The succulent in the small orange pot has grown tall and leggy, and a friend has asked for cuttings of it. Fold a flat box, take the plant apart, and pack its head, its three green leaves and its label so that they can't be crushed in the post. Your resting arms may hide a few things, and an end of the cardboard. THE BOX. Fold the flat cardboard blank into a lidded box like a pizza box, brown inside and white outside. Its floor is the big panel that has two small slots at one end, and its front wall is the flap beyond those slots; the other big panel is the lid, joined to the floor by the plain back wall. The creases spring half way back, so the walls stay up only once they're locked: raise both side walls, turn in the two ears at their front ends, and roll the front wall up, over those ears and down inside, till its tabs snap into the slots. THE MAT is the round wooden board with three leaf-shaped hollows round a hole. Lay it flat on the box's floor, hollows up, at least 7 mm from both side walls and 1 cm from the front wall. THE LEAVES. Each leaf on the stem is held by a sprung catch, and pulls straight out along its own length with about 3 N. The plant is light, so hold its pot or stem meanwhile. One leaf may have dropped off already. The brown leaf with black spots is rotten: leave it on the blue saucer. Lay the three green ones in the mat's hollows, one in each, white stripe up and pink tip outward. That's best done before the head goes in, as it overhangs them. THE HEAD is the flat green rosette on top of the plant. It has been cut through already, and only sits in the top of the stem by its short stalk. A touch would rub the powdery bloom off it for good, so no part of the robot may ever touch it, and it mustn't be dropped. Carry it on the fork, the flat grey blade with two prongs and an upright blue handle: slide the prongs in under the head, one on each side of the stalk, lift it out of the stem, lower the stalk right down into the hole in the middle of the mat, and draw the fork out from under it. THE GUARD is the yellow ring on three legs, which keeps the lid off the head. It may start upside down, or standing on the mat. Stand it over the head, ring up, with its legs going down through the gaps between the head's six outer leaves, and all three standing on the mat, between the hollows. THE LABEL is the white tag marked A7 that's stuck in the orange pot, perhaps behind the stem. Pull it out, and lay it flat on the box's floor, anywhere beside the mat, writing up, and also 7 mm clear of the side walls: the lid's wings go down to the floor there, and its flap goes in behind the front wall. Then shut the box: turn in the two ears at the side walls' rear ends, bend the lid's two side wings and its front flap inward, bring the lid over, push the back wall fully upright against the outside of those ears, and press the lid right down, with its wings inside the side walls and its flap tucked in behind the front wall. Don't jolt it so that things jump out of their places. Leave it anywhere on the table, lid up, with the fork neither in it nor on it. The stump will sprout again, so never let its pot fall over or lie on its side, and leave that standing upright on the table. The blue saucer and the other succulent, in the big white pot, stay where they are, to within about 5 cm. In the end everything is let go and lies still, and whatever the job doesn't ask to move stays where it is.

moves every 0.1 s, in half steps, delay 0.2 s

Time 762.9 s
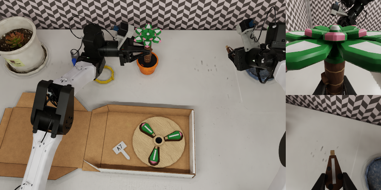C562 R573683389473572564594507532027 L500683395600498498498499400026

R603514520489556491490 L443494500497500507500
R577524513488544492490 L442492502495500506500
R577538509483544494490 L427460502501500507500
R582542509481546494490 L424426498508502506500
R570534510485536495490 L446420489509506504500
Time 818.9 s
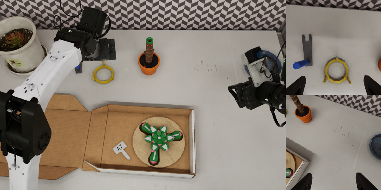C562 R564664350471571564591499542068 L453684391497586551600500507093

L506554481477500503500
L502552481481498502500
L498550479483498503500
L499548482485498504500
L499548484485498504500
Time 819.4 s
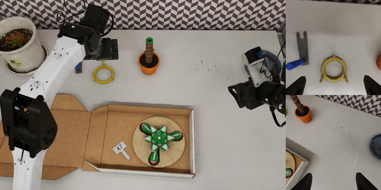C562 R564664350471571564591499542068 L455686391498589546600499505093

L499548484486498502500
L500542487488498503500
L498530490490498502500
L499518493
L497506497
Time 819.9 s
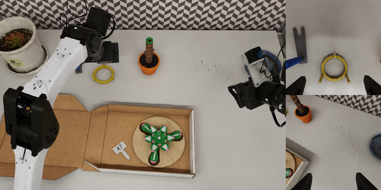C562 R564664350471571564591499542068 L455690389497591541600501505093

L498498499
L499494502
L501494503
L501494503
L501494503
L501494503
L501494503
L501494503
L501494503
hold
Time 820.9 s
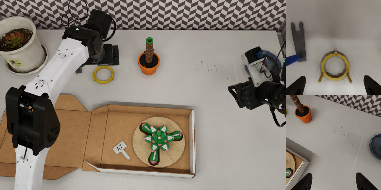C562 R564664350471571564591499542068 L455692388496592539600501506093

hold
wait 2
L501528494
L503556488
L502576486
L502558495
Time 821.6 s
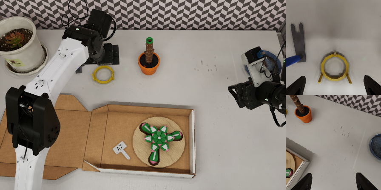C562 R564664350471571564591499542068 L455694388496592539600502506093

L505518513513498495500
L503506521516498494500
L501508516513498495500
L500514509510500498500
L499512506508500497500
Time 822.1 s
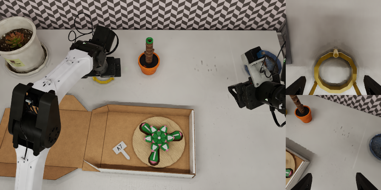C562 R564664350471571564591499542068 L456708385496593536600502506093

L499506506507500499500
L498506505
L498508504
L497514501
L496518498
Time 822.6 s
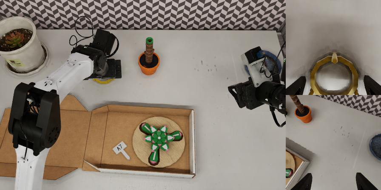C562 R564664350471571564591499542068 L456710386497592539600501506093

L496518500
L496516498
L495514498
L495514496
L494514495
